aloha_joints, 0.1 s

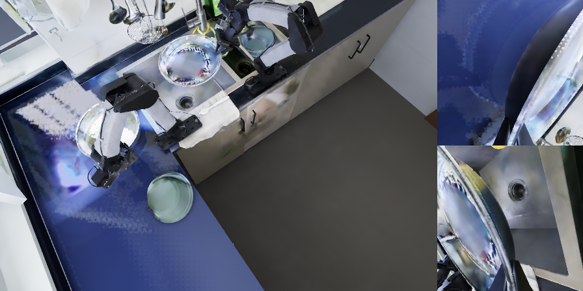R joints 12 56 38 -51 -30 40, 177 -99 110, 18 56 -81, -32 -75 -58, 8. L joints 102 96 50 -59 39 10, 56 451 49, 65 -9 -76, 76 17 63, 8. Camera -511 305 1006, 34 -16 -93, -57 -82 -6
[1.776, 1.681, 0.876, -1.034, 0.677, 0.171, 0.09, 0.211, 0.978, 0.670, -0.898, -0.521, 0.702, 0.09]

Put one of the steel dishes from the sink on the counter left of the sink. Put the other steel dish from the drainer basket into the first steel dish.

[1.779, 1.712, 0.837, -0.963, 0.666, 0.192, 0.00, 0.211, 0.978, 0.670, -0.898, -0.521, 0.702, 0.00]
